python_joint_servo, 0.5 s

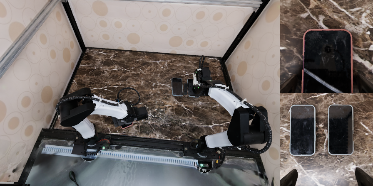R joints 11 81 52 -33 6 9, 333 -257 102, 48 0 -88, 1 -100 1, 94. L joints -65 89 39 -45 -27 -97, 155 153 16, 39 25 -88, 51 -86 -2, 94. Camera -194 33 858, 53 4 -84, 9 -100 2
right.servo_j([0.191, 1.409, 0.904, -0.570, 0.101, 0.156])
right.gripper.move(0.094)
left.servo_j([-1.128, 1.559, 0.689, -0.783, -0.479, -1.690])
left.gripper.move(0.094)

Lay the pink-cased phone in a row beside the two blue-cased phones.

right.gripper.move(0.095)
left.servo_j([-1.126, 1.553, 0.688, -0.785, -0.507, -1.690])
left.gripper.move(0.095)
